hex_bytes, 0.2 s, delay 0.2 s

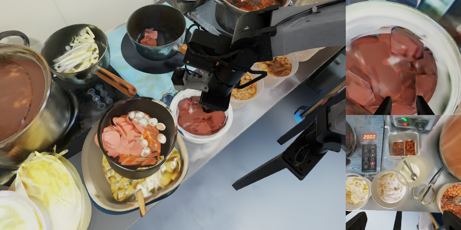R 615 277 721, -31 89 34, 76 1 66, 92. L 98 498 286, -14 99 4, 27 0 96, 31. Camera 591, 0 89 45, 100 0 0

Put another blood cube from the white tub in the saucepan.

8008008008008008000007FE8007F5800800800A73
